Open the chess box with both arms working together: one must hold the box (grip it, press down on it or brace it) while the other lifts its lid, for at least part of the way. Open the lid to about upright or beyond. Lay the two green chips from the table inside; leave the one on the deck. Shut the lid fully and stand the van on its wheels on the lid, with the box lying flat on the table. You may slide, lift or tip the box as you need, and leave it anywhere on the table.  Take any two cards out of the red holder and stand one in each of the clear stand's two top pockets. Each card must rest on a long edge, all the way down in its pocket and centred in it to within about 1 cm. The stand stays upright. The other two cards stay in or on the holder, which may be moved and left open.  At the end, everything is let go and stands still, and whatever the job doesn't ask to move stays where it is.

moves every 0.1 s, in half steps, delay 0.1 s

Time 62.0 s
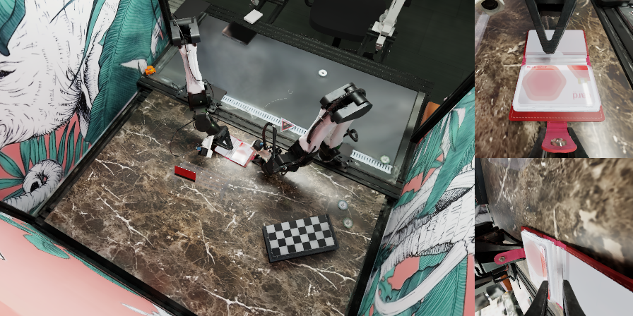C563 R494784403562564455447577537015 L522785395434563541551498586021

R526486507493484488500
R520490508497488490500
R514492504499492494500
R509496504500494496500
R505500502
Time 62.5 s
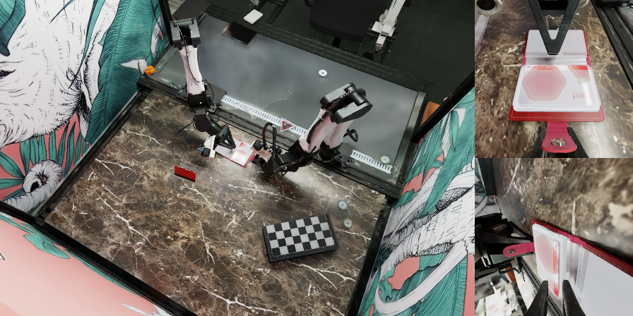C563 R498782403568559457450580531015 L522785395434563541551498586021

hold
hold
hold
hold
R501502497499502503494
R504506498499502503494
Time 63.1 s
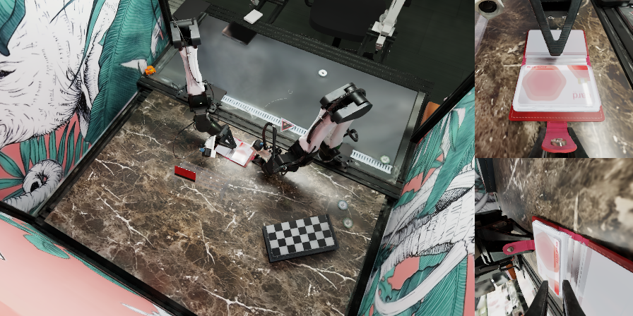C563 R498782403570559459450581531014 L522785395434563541551498586021

R504508495499502503495
R502512492
R498510492
R496504493
R494500494
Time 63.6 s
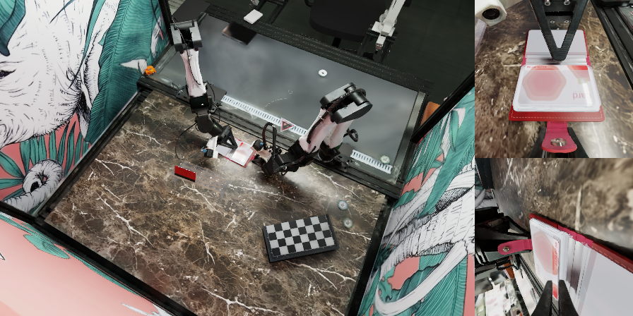C563 R500784403570559460449581529007 L522785395434563541551498586021

R495502496
R495502496
R495502496
R496502497
R497502499
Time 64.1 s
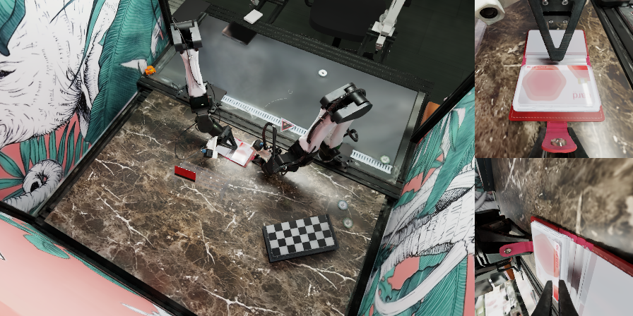C563 R500783403569559458449581530007 L522785395434563541551498586021

hold
hold
hold
R501504502
R503506501
R503506501
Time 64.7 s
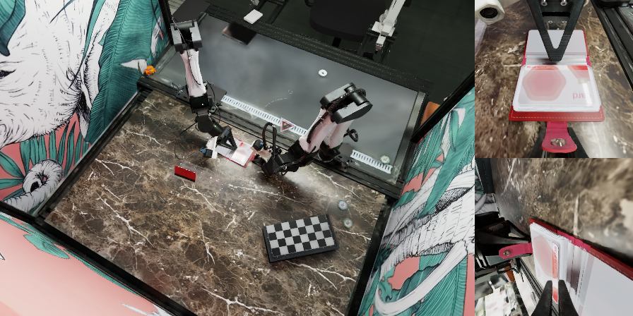C563 R499784402568559458449580531007 L522785395434563541551498586021

R500506500
hold
hold
R499504503
hold
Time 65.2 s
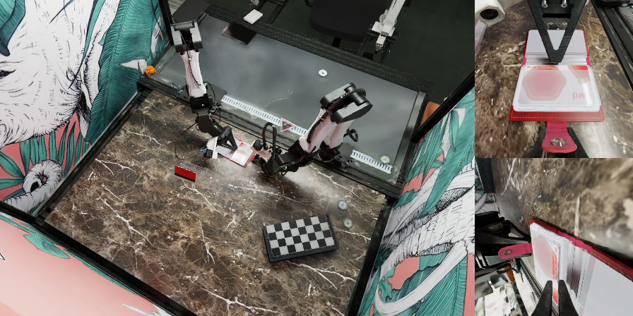C563 R500784402569559458449581530007 L522785395434563541551498586021

hold
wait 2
R504504498
R507506496
R510508493
R511506492
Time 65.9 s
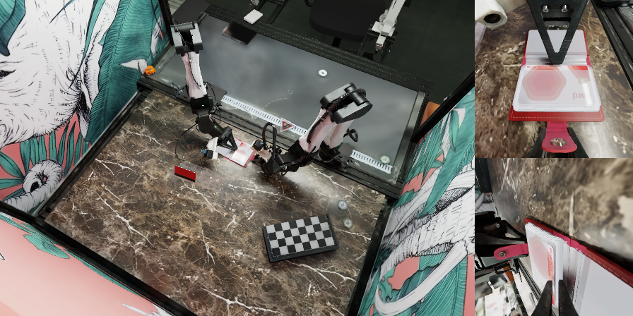C563 R500786403568560459449580532007 L522785395434563541551498586021

R509500491
R507498492
R503498494
R502498495
R503498496
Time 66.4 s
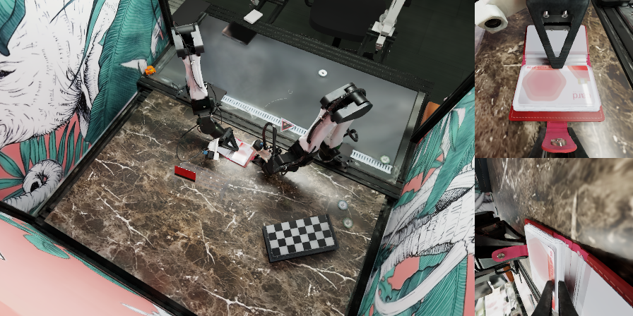C563 R501786402569559458449580531007 L522785395434563541551498586021

R503498496
R503498496
R503498496
R503498496
R503498496
R503498496
R503498496
R501498497
R503498496499500498495
R504498495499500498495
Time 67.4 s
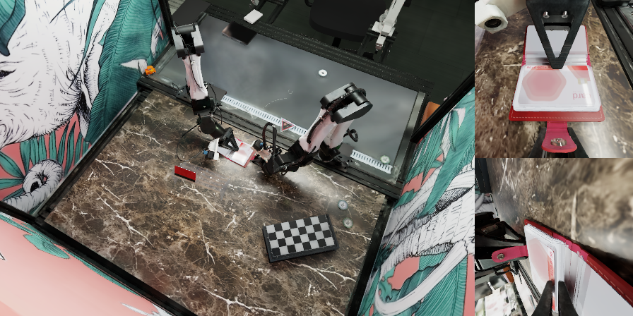C563 R501786402568560458449580531005 L522785395434563541551498586021

R503498496
R503498496
R503498496
R503498496500500500504
R503498496
R503498496
R503498496
R501498497
R501498497
R501498497
R501498497
R501498497
R501498497
R501498497
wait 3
R501498497
R492496502
R484496508
R472494515
R463492524
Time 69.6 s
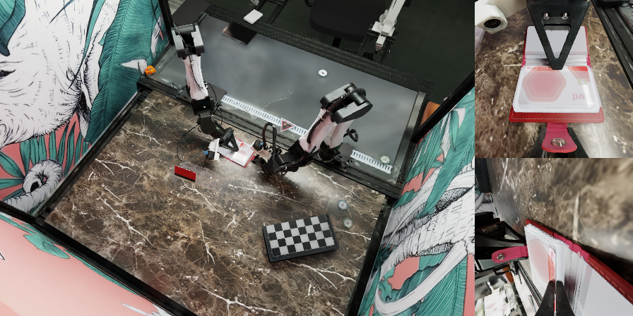C563 R501786402569560458449580531003 L522785395434563541551497586021

R455492531
R452496534
R454498538
R454498538
R454502540
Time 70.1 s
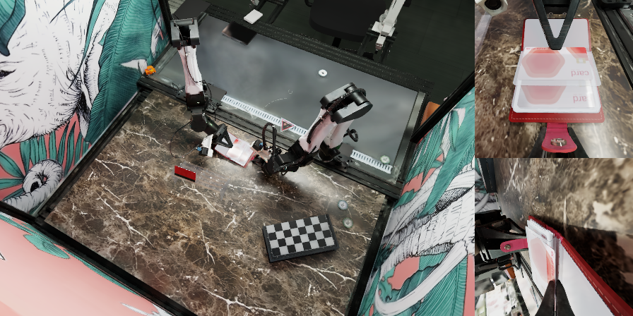C563 R494782405570558458450581529002 L521784395433562541550497587021

R454502540 L503504501
R454502542 L504504503
R455502544 L504504503
R462482543505498502500 L503504501
R470456538504496500500 L503504501
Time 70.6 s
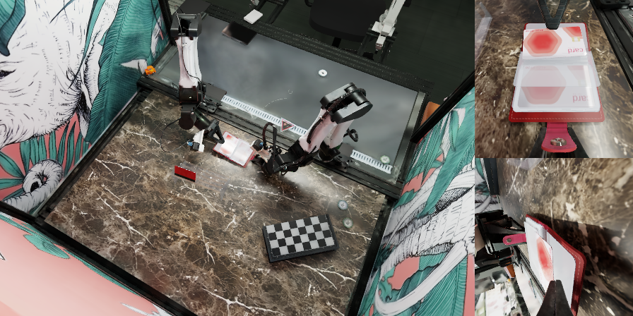C563 R485780409568559456450581530001 L521784395433562541551498586021

R489426508483482518504
R501416488463470538500
R503420476455464556500
R497424465452464568500
R487422455454468576500
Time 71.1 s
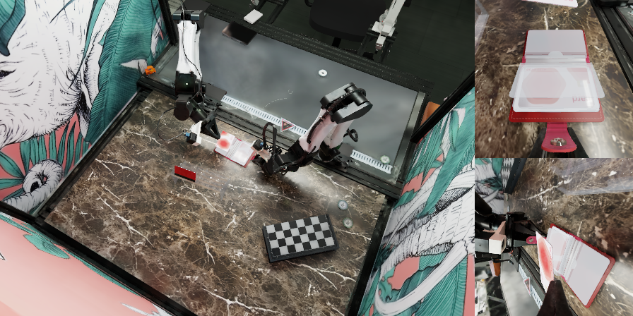C563 R484762403562561451433574506001 L522785396434563541551498586021

R483418446453470582500
R478430441458470588500
R473444440463470592500
R466466436468468598500
R464482436470468602500
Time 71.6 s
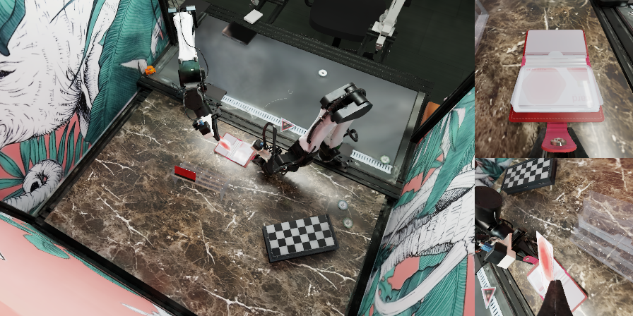C563 R486742388542569441409530470001 L522785396434563541551498586021

R461496435474466604500
R460504433477466605500
R457502428481464605500
R458498425486464607500
R460494424491464607500
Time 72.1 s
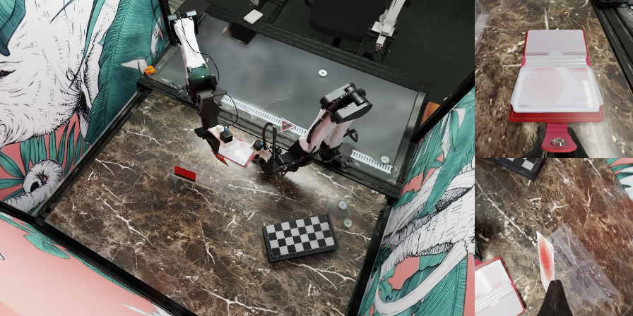C563 R485741372510576436423465446001 L522785396434562541551497586021

R460492424496464608500
R458500434502468603500
R457506441508472596500
R461522469509482568500
R468532490507490544500
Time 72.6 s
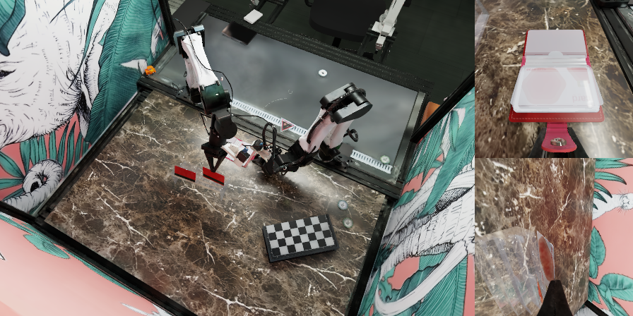C563 R484743358484573434463434435001 L522785396434562541551497586021

R473522505503496523500
R479516507500498513500
R483510507500500509500
R485506506501502506500
R487504505
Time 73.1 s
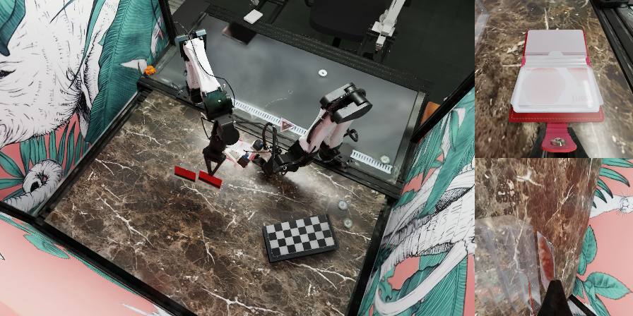C563 R482746357478572434474431432001 L522785396434562541551497586021

R488506507
R488506507
R489506506
R493500504
R496496502
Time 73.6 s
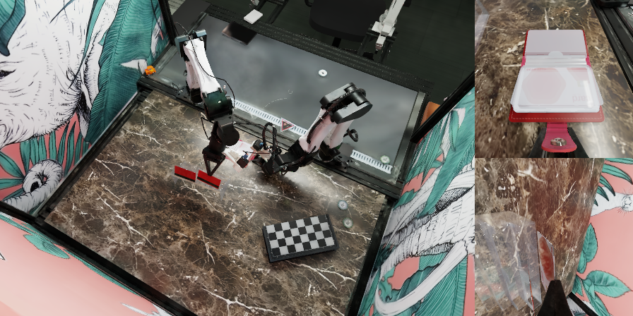C563 R481747358476572435476431432001 L522785396434562541551497586021

R498496501
R498496501
R501496502
R501496502
R501496502
R498496501
R500494500
R500494500
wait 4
R497498504496496493500
R498498508494494485500
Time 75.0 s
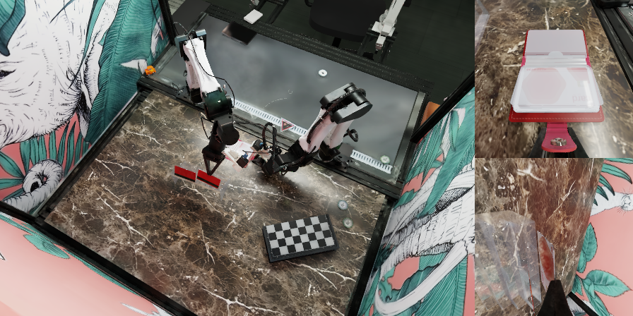C563 R480746358476572435475431432001 L522785396434563541551497586021

R499500507494494485500
R502500499496494488500
R508510494496496493500
R508524494
R505532497
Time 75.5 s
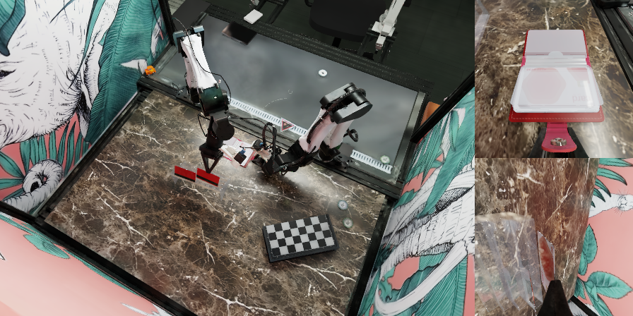C563 R479746360480571433473430434001 L522785396434563541551497586021

R506530494
R507528492
R506528490
R506532490
R504538491
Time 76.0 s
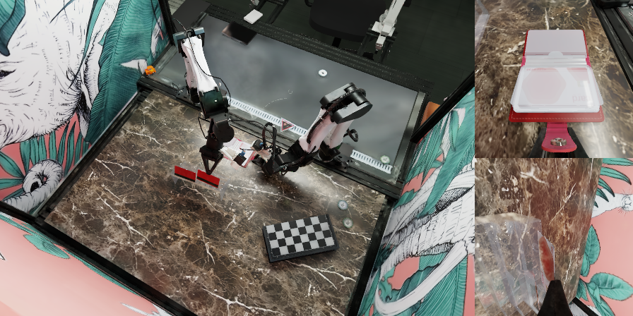C563 R479750360481571432473430434001 L522785396434563541551497586021

R504540491
R504542491
R504536491
R504532491
R504530491506498499500
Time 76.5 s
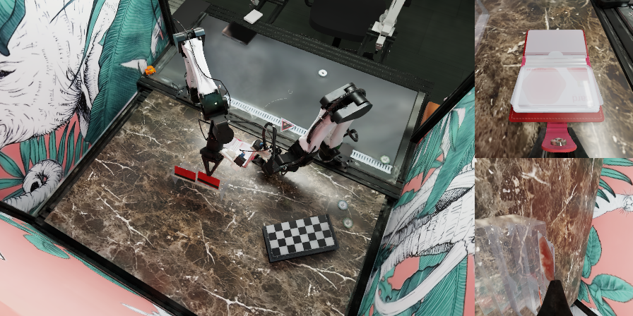C563 R480752360481570431472429436001 L522785396434563541551497586021

R503530494506498499500
R503526496506498499500
R503512496
hold
hold
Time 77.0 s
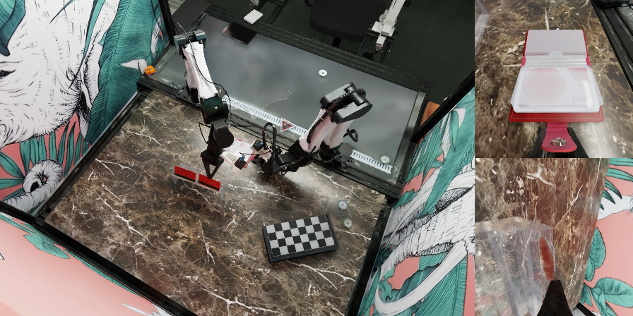C563 R480756359482572432472430434001 L522785396434563541551497586021

hold
hold
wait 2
R498498501501500502520 L500500500500500500540
R498498501501500502520 L500500500500500500540
R498498501500500500512 L500500500500500500540
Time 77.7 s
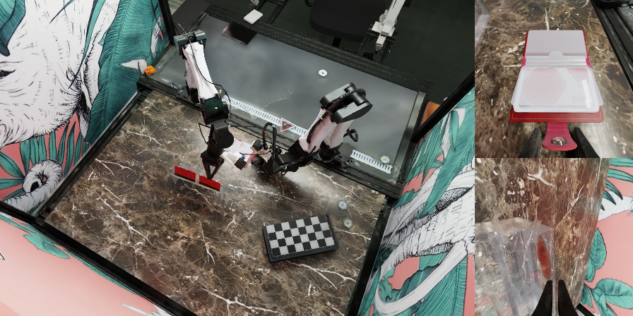C563 R480756359483572433473431433013 L521785395434563541551498586047

L501500502500502500535
L501500502502502499527
L501500502502502499511
hold
L505502504
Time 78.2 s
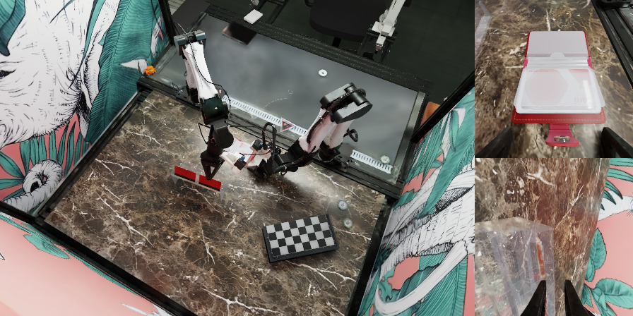C563 R480756359482572433472431433019 L521784395433562541551498586093

L505504504
L516484496
L527466488
L538440482
L542422485
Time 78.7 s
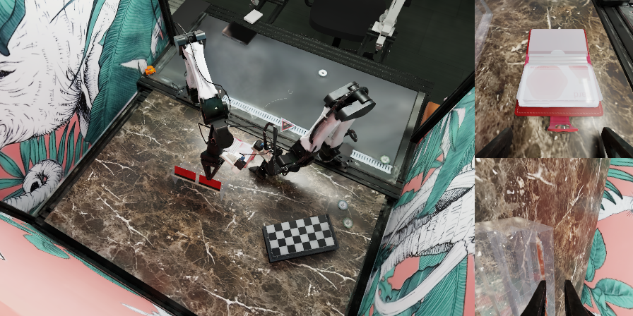C563 R480756359482572433472431433019 L523782393434563540550499586093

L543414482507496492500
L544412477513488482500
R508474511500498500500 L543438444521462462500
R514450522 L542466412527440445500
R564426518501464497500 L558498397535420434500
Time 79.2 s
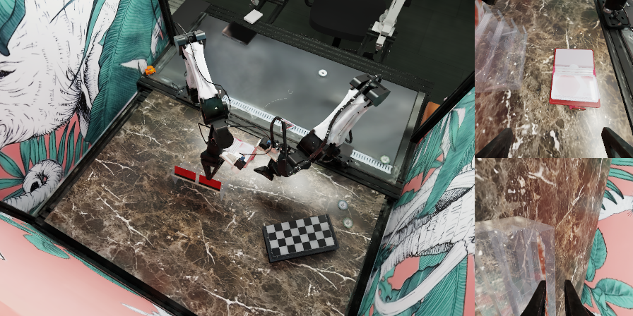C563 R480756359482573434473432432019 L526763382431565531540499592093

R611406509501432493500 L574516391540408429500
R655422502498400492500 L592522397542400430500
R677452501496382493500 L598520398541398433500
R686490506488374495500 L601518401541396436500
R694508499478368493500 L605516404541396437500
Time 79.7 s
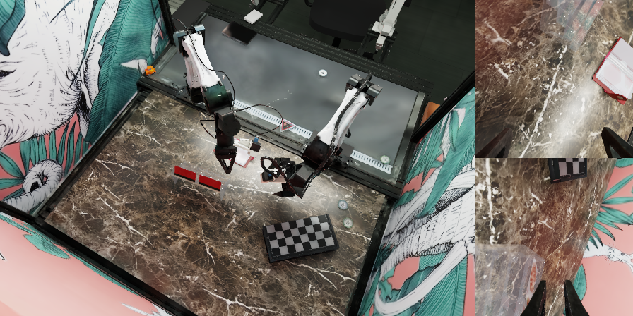C563 R500744361515573433502432427019 L536760360447584512480474595093

R689548493468374492500 L611516407541394440500
R679574491462382488500 L615514410540392443500
R653604494459400486500 L616516407541392444500
R631624499458414484500 L616514402542392446500
R590578500465440485500 L607516389537400451500
